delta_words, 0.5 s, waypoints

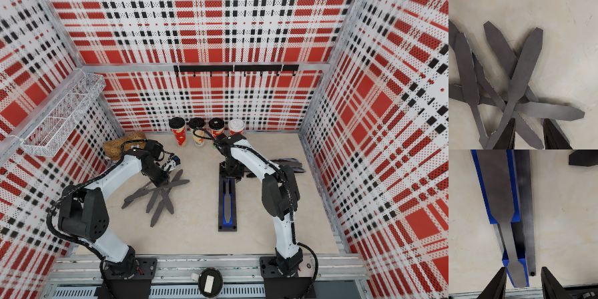R 30 757 453, 1 100 -5, 99 -1 -10, 37. L -278 775 462, 15 97 18, 65 4 -76, 29. Camera 883, 0 76 64, 100 1 0

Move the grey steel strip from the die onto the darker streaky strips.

R left 19 down 34 near 3 tipaway 2 ccw 6 open 1 L left 50 down 5 near 3 tipaway 1 cw 18 tipright 3 close 1
